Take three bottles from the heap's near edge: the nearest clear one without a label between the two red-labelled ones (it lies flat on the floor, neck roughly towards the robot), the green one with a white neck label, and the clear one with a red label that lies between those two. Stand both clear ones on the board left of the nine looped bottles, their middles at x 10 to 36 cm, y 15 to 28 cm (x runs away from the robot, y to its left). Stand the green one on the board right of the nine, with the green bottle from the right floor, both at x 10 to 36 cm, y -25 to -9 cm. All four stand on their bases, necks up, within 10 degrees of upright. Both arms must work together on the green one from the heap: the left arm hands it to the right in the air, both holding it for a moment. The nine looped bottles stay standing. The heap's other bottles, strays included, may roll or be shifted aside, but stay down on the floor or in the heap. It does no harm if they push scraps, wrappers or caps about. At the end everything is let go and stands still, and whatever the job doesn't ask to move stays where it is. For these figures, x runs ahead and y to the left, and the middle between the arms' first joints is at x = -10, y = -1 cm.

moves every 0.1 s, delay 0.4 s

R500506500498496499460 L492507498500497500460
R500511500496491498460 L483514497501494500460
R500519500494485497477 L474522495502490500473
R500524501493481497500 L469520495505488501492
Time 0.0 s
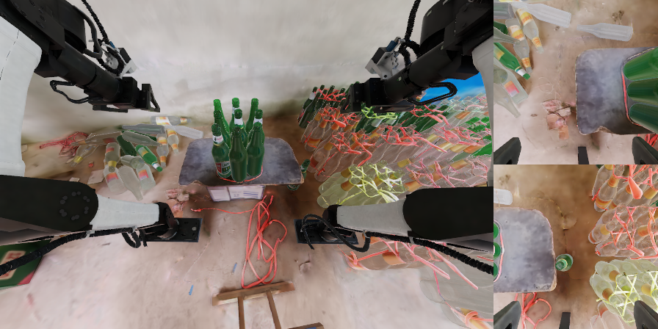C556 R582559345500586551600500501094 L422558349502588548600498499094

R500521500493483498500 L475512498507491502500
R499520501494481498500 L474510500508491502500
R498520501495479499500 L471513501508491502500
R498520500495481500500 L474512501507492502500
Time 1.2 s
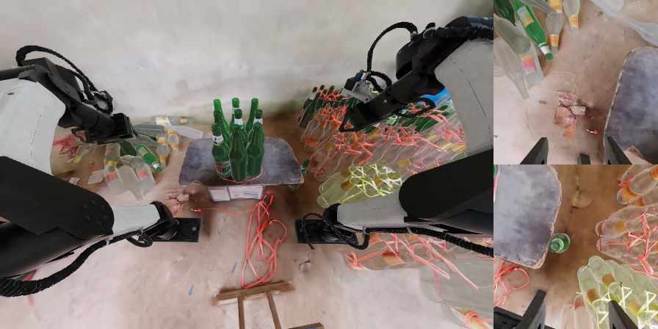C556 R583575344489593534592496540052 L399581342488589544595498531048

R496520500498480505500 L475514503507496503500
R496521500499479505500 L474517502506496503500
R496522499499478506500 L472519504506496504500
R495520498499481506500 L475520504505497503500
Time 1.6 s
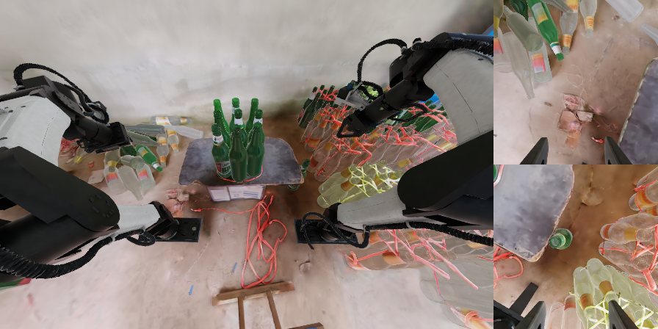C556 R584581344483594528583498556052 L391588341483588545592498540048

R495522498500480507500 L475523503505497503500
R494523498501479508500 L473523503506497504500
R495520497501481508500 L476520503506497504500
R494521498501480509500 L476523503505497503500
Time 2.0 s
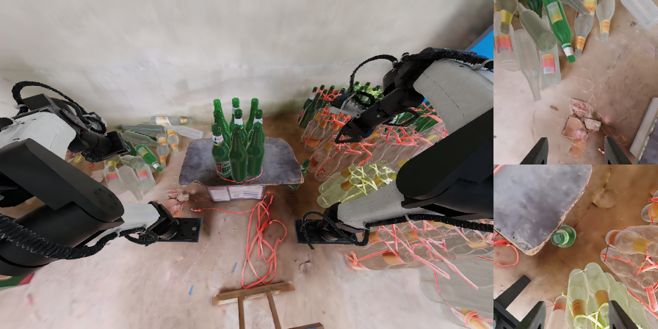C556 R584587345477595523571501570052 L383595338477586546588498547047

R494522498502479510500 L474523504506498504500
R494520497501482510500 L477521503506498504500
R493522496502481511500 L477524501505498504500
R493522496503480511500 L477525502506499505500
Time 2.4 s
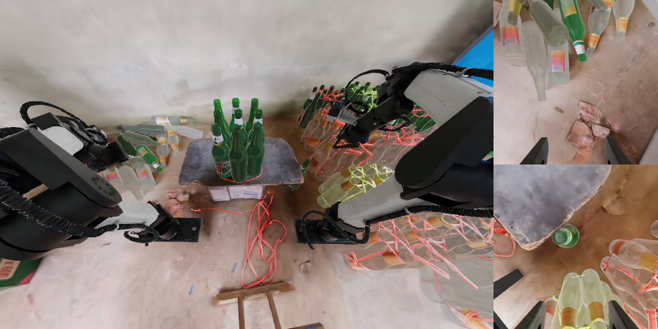C556 R585595345470594517556503583052 L375607336474586544584498554047

R492519495503483511500 L478522503506499505500
R493517496503484511500 L479525502505499505500
R492516496503485511500 L478525503506499506500
R492513495502487510500 L480522503506500505500
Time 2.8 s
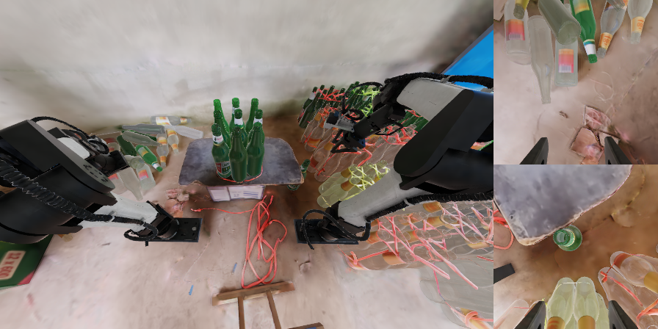C556 R586602346462592513540503592052 L369616334471585544581498559047

R491512494501489510500 L480525502505500505500
R491509493501491510500 L479526502506500506500
R492507493500493510500 L482523503505500506500
R492505492499496509500 L484526501505500506500
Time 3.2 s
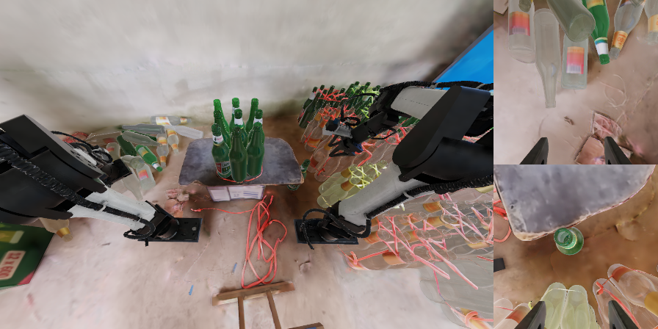C556 R586607346457590510527502596052 L365626332468584543579498562047

R491502493498498508500 L482526501506500507500
R491500492498499507500 L482523501505500506500
R491499492497499507500 L483526500505500506500
R491499492497500507500 L483523502506501507500
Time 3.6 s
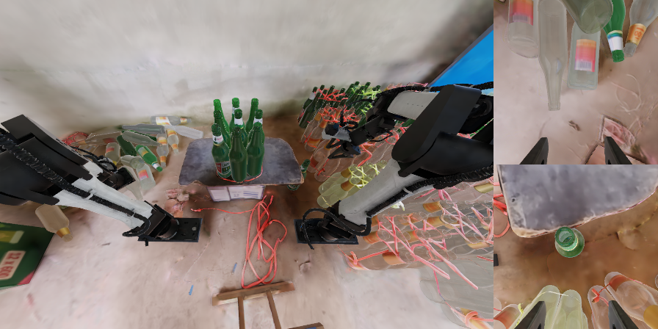C556 R586611346453588509517499599052 L361638330466584543576498564047

R491499492497500507500 L485523502505501506500
R492500491496500507500 L487520501505501506500
R493500492496500506500 L487513503505501506500
R494499492496500504500 L488510504505502506500
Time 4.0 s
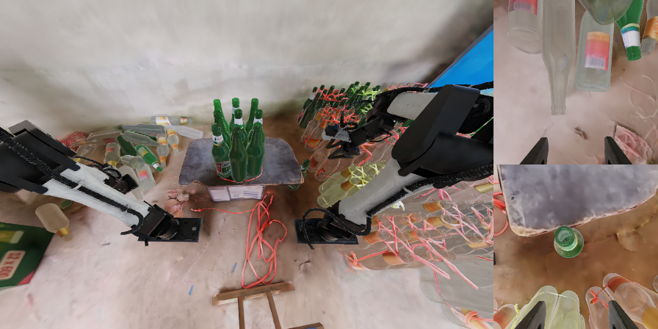C556 R587612347452588509515498599052 L358648328464583543575498567047

R495499493496500503500 L490508503504502505500
R497499495 L491506504503502504500
R499499497 L492504504503502503500
L492504504503502503500
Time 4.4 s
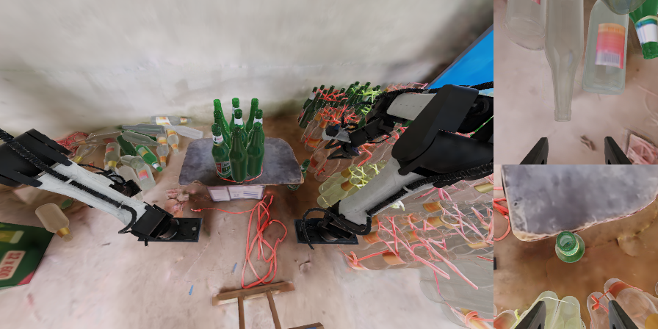C556 R585612346448585509515499599052 L356658326461581543573499568047

L491505503503502503500
L491506503503502503500
R501500502 L490504504503502503500
R501500502 L490500506503502504500
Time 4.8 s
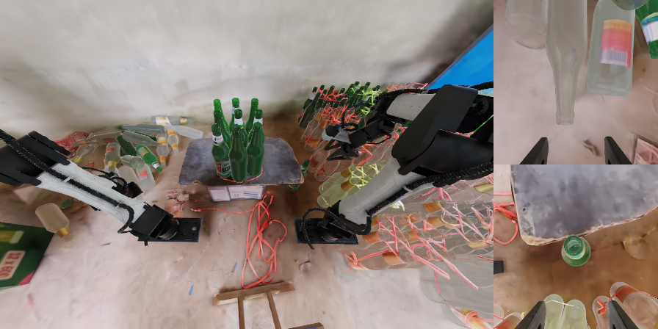C556 R584612344446584506515502599052 L355661325460580544573499568047

R501499502 L490497507503502504500
R501499502 L491496507503502503500
R501499502 L492497506503502503500
R501499502 L493498506502502502500
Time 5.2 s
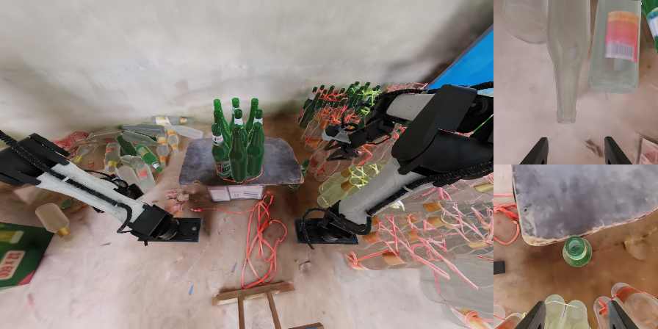C556 R584612344446584506515503599052 L355664324460581544573499569047

R501499502 L494498504502502502500
R501499502 L497499502
R501499502
R501499502
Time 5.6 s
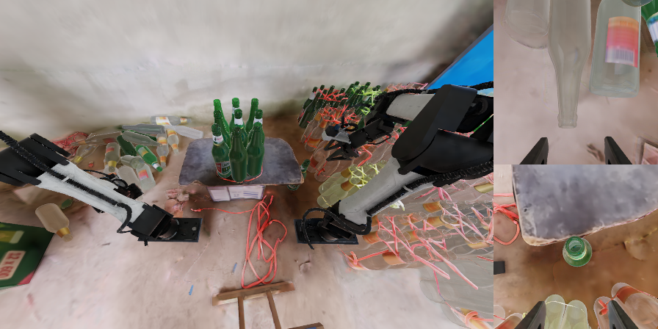C556 R584612344446584506515503599052 L354663325459579545573499568047

R501499502
hold
hold
hold
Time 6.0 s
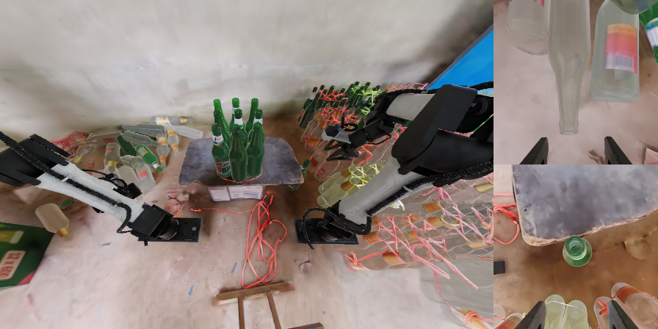C556 R584612344446584506515503599052 L352663326458578547574499567047

hold
R494508500500498499500
R489515501500496498500
R481527502500493497500
R474538501500491496500
R482532501500493496500
R486532503501496496500
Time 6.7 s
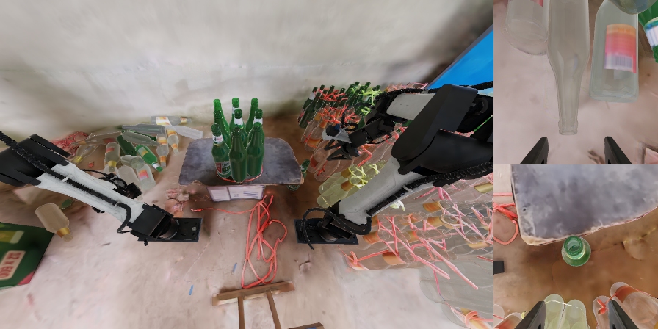C556 R584612344446584506515502599052 L353663326458578547574499567047

R488532506502498496500
R485535503501498497500 L497511501
R484536503501499497500 L493521501
R489531503502501497500 L488532503
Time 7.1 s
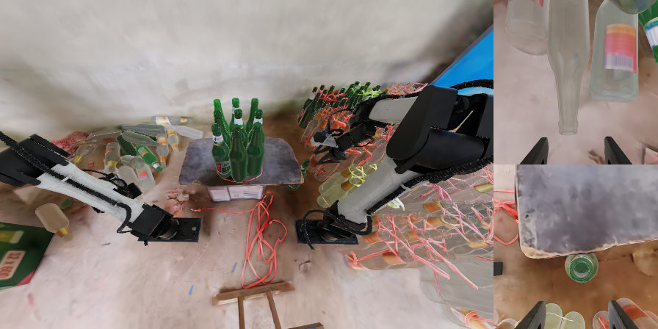C556 R576619344447585500505503600052 L353663326458578547574499567047

R492526504503501498500 L484535505
R496519504503501498500 L485523506502501503500
R496516503 L485519509502501503500
R495514501 L485517512502501503500
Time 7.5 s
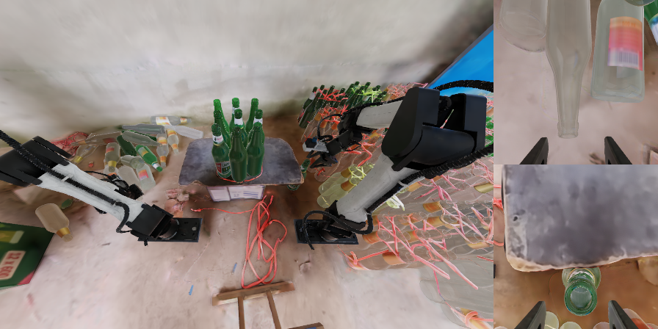C556 R571627344448585498502504600052 L352668326459579546574499567047

R494513500 L484518514502501503500
R495512499 L489517514
R496510499 L495510510
R497509498 L498505509
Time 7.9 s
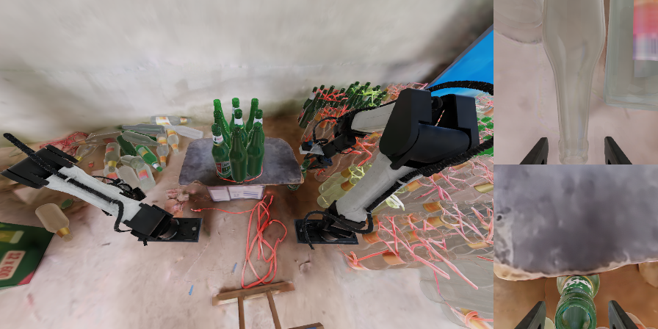C556 R570632345449586500502502600052 L348678327459579546574499568047

R497508498500501499460 L500501507500500500460
R497508497500500499460 L501501505500500500460
R497508497500500499467 L501501503500500500469
R497507497500500499471 L501502503500500499468
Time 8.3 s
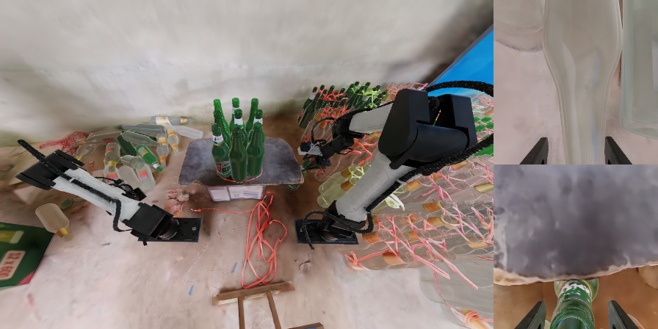C556 R570633346449586500503501600052 L344683330458577547574500567047

R497507497500500499471 L501501503500499499468
R497507497500500499471 L501501503
R504499497500502499490 L502491502501500500490
R510491497500504499490 L503481501502501501490
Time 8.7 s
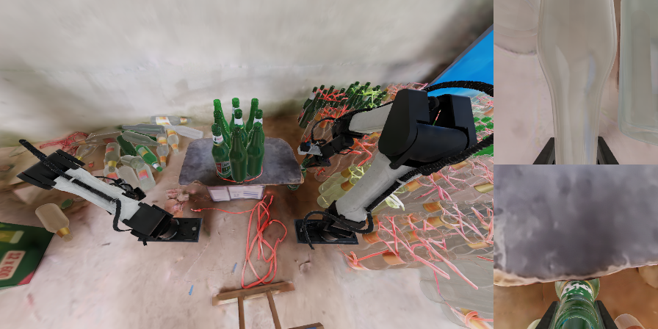C556 R569633346449586500503501600029 L343683330458577547574500567032

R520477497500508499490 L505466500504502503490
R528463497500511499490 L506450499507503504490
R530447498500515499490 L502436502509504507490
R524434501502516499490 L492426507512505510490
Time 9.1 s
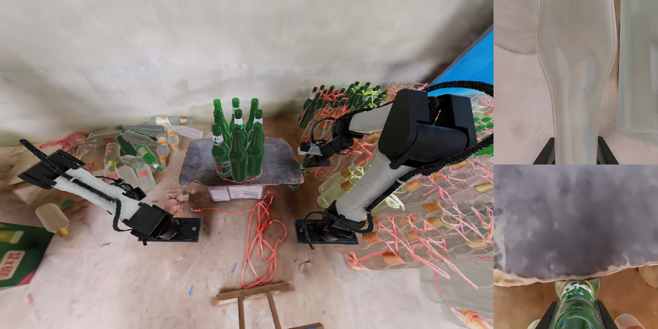C556 R569633346449586500503501600029 L344683331458577548574499567032

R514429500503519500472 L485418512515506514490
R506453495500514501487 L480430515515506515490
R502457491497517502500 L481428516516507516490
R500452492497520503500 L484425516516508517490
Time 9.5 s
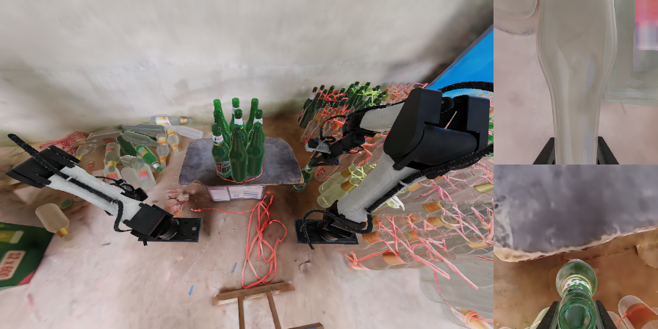C556 R576629345450587503512504599028 L351680327462580546574497567033

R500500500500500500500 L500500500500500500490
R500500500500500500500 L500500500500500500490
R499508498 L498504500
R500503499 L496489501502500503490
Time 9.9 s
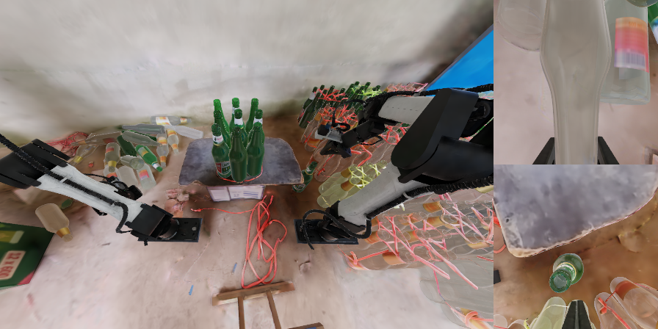C556 R580613347452587512526501596000 L351668326460578549574495567033

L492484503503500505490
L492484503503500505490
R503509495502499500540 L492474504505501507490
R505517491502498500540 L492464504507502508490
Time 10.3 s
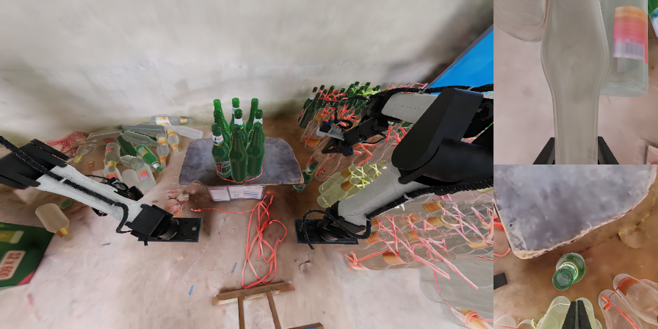C556 R580611347452587512531504595000 L353669325463580548573493568032

R505524489503496500539 L491449505509503511490
R509525490505496499515 L486437509512504514490
R508519496506496499508 L481440512513504515490
R505520499506497499500 L479437514514506517490
R503522501506497499500 L483436513514507517490
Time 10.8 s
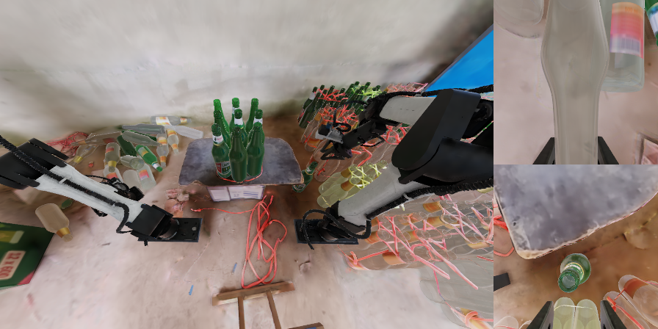C556 R580614344451587510531506595042 L356667324464581547573493568032

R502520500505498499500 L488444511513507514490
R499521503505498499500 L489440512513508515490
R496522507505499499500 L488436513513509517490
R496519507504499499500 L490443511512508516490
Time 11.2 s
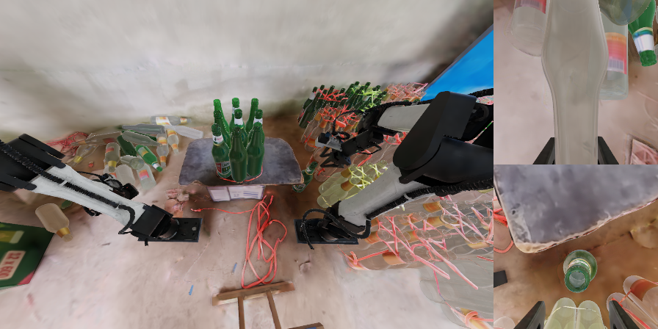C556 R581620341451587510528505596053 L354656324459575552574494567032

R492520508504500500500 L489438511512509517490
R489521509504500500500 L489434511513509518490
R490517508 L491442510511508516490
R491517508 L491441510511508517490
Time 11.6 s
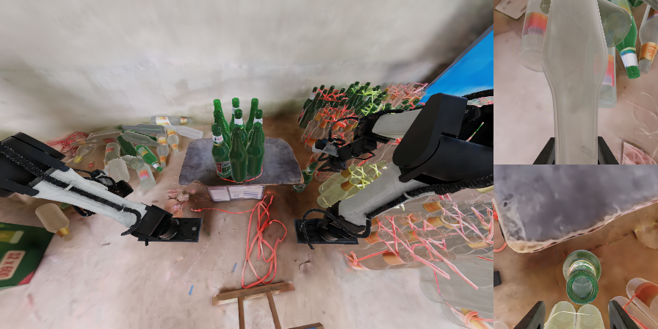C556 R580627340451587511527503596053 L354645324457570557576493565032

R491516509503501500500 L492442510511509517490
R491515508 L494444509510509516490
R491513507 L493444509510508517490
R495509507503502501500 L492453509509508516490
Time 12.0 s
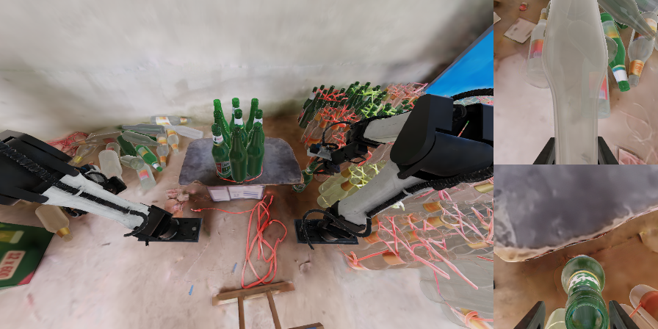C556 R578633341452587511526503597053 L353635325454563562578495563032

R496506505502501501500 L492461508508507514490
R496504504 L492466507507506513490
R496503503 L491467507507505513490
R496502503502501501460 L491466508507505514490
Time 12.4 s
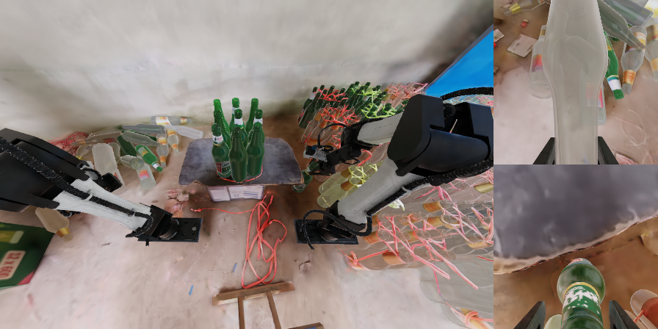C556 R576636342452587511526502597053 L353628326453559566579495561032

R497501503502501501460 L490465508507505514490
R496501502502501501466 L490467507506505514490
R496501502502500501467 L491472507506504512490
R496501501502500501467 L492479506504503510490
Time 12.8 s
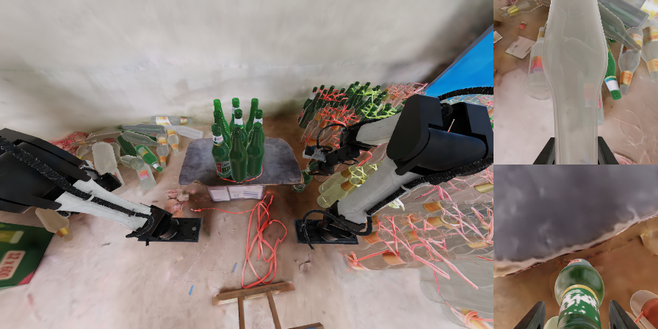C556 R576638342452587511526502597053 L353627326454558567580495560032

R496501501502499501467 L493487504503501507490
R500492501 L494491502501500505490
R504482501502500501490 L495494501501499503490
R508469501502501501490 L496497500
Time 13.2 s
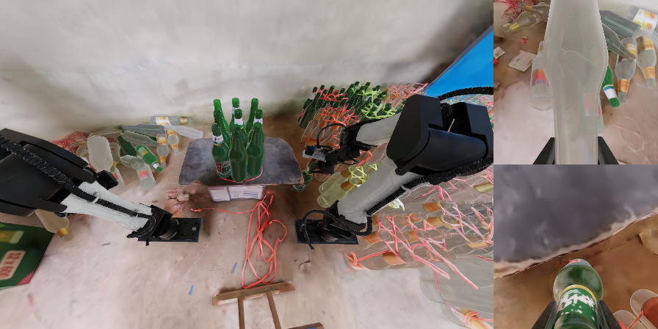C556 R576638343453587512527502596033 L353621327453552571583498556032

R512456501502502501490 L497498500
R514443502503505501490
R514434503504507500490
R509444502504505500490
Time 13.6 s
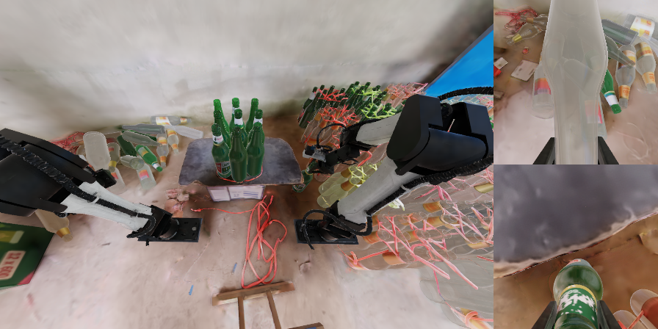C556 R576637342452587512527502596033 L352619328451548573583501555032

R504445499502508501490
R502445496500511502490
R502449495500511502490
R503442497502513501490
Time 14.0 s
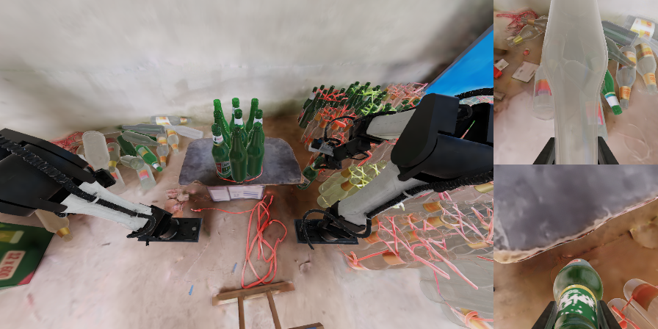C556 R579627344453587514532501595033 L351618328451548573583501555032

R504439499503515501490
R503445499503514501490
R502442498503515501490
R501440497503517501490
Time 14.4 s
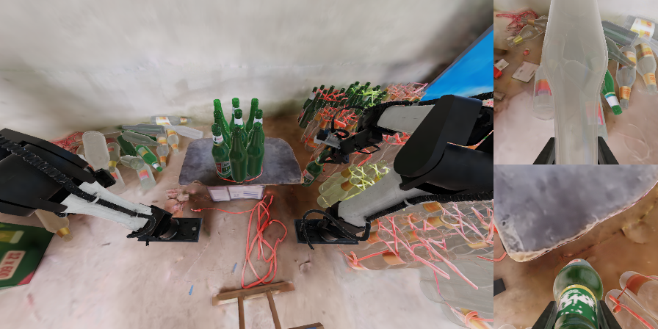C556 R580616343454587517538503592033 L351618328451548573583501555032

R501445497503515501490
R501443497504516500490
R501444497503517500490
R501447496503517500490
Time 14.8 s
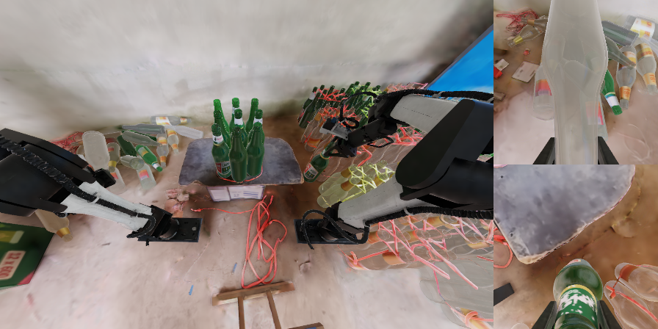C556 R581605344457587522549503587033 L351618328451548573583501555032

R501450496504515499490
R500455496504513499490
R500459496505511499490
R501462497505510498490
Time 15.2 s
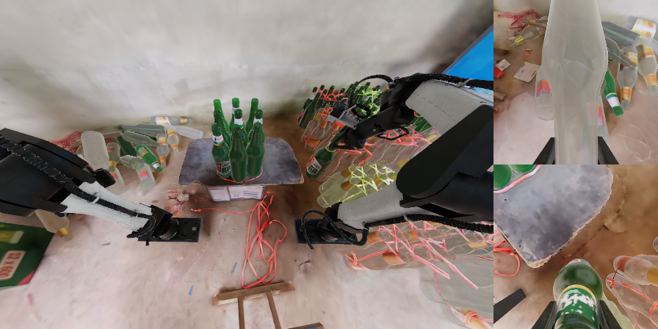C556 R581595344459587526560504580033 L351618328450548572583501556032

R500466497506508498490
R500466497507506497490
R499467498508506497490
R499466498508505497490
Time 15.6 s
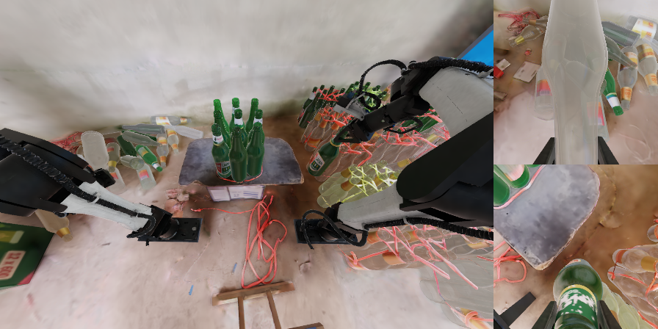C556 R581586344462588530570506571033 L351618328450548572583501556032

R499465499508505497490
R499467499508504497490
R499471499508503497490
R499475498508502497490
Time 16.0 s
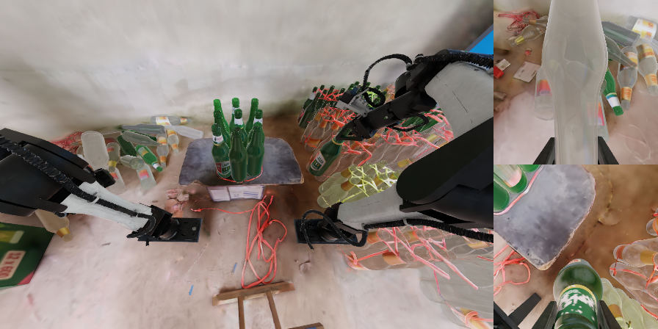C556 R582584344464588531574507566033 L351618328450548572583501556032

R498475498508501497490
R499475499509500496490
R499475499509500496490
R499478500508500496490
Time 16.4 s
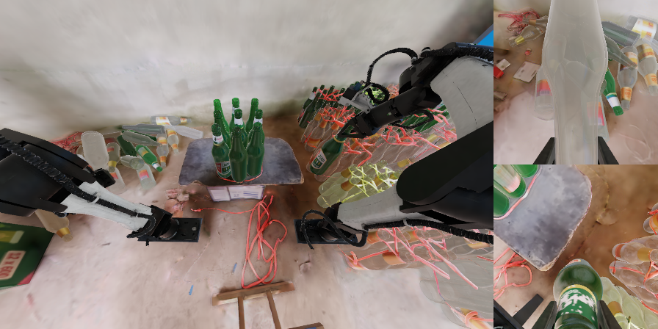C556 R582581344465588532577508564033 L351618328450548572583501556032

R499486501506500498490
R500495501
R501501502
R501502502
